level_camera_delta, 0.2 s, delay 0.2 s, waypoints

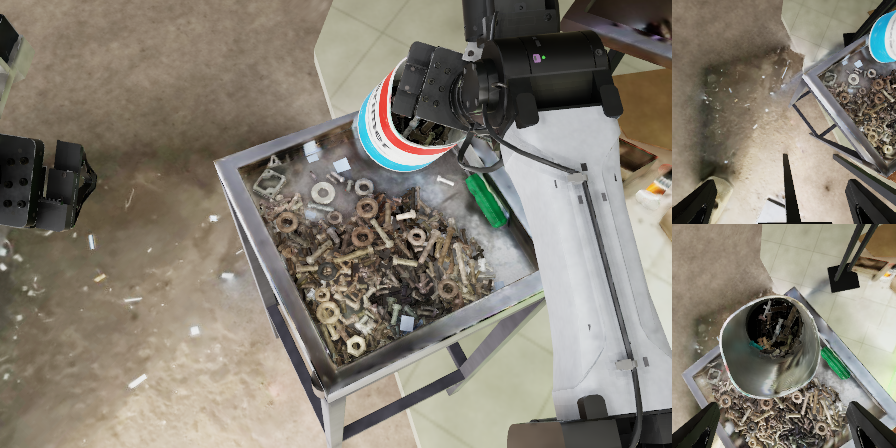R 126 573 384, -4 86 50, 96 17 -23, 93. L -258 500 265, 10 88 47, 98 -2 -19, 94. Camera 802, 0 92 40, 100 0 0

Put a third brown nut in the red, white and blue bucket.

R500488500503500501501 L500500500500500500501
